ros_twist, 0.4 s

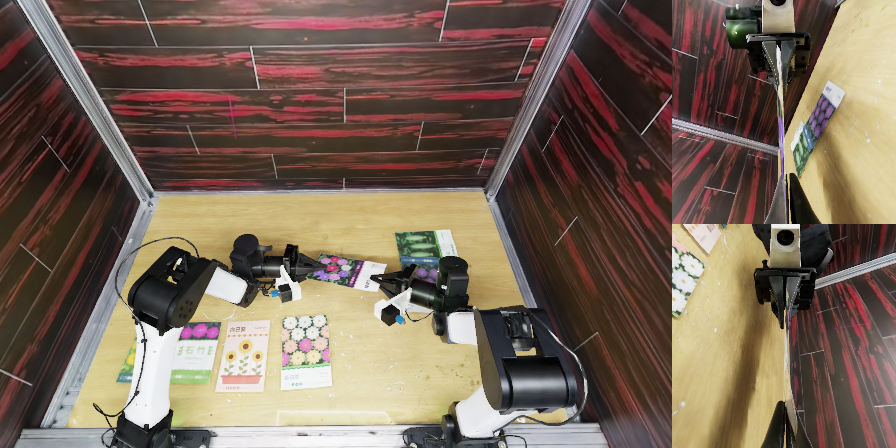R 323 -154 142, 45 88 -19, 38 0 92, 3. L 364 -27 127, -5 -100 1, -37 1 -93, 4. Camera -115 -64 883, 63 0 -77, -1 -100 -1

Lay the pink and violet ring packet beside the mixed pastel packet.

right_twist: {linear: {x: 0.004, y: -0.002, z: 0.000}, angular: {x: -0.01, y: -0.01, z: -0.01}}
right_gripper: {position: 0.000}
left_twist: {linear: {x: 0.004, y: 0.003, z: -0.001}, angular: {x: 0.00, y: -0.01, z: 0.02}}
left_gripper: {position: 0.043}
